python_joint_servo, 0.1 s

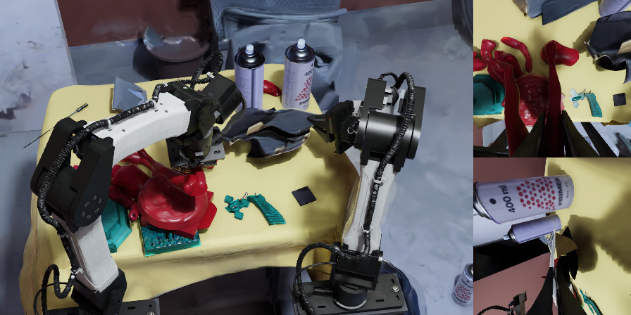R joints -22 103 41 20 -58 63, 395 -235 92, 68 64 -35, -37 -11 -92, 5. L joints -45 89 70 -57 -17 -50, 264 35 142, 36 4 -93, 12 -99 0, 24. Camera -576 51 1125, 65 -8 -76, -12 -99 0
right.servo_j([-0.377, 1.795, 0.712, 0.357, -1.007, 1.094])
right.gripper.move(0.005)
left.servo_j([-0.787, 1.558, 1.219, -0.989, -0.292, -0.866])
left.gripper.move(0.024)

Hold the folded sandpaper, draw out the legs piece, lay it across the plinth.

right.servo_j([-0.377, 1.795, 0.712, 0.357, -1.005, 1.094])
right.gripper.move(0.000)
left.servo_j([-0.770, 1.612, 1.138, -0.943, -0.343, -0.902])
left.gripper.move(0.018)
